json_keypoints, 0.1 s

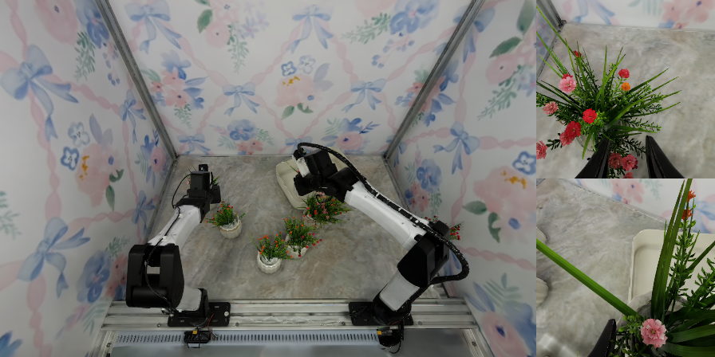R 395 -38 233, 60 34 -72, 48 -88 -1, 12. L 416 311 142, 74 8 -66, 10 -99 -1, 35. Camera -111 79 884, 62 -1 -78, 0 -100 0
{"right": {"points": [322.0, -78.8, 319.8, 387.1, -24.4, 233.4, 402.1, -52.2, 233.1]}, "left": {"points": [327.1, 301.5, 221.7, 419.0, 283.9, 141.8, 413.5, 338.2, 142.1]}}

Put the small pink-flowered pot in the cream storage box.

{"right": {"points": [372.0, -130.3, 339.1, 450.2, -89.8, 257.0, 457.3, -108.5, 257.0]}, "left": {"points": [327.0, 301.5, 221.7, 418.8, 284.3, 141.6, 413.3, 337.8, 141.9]}}
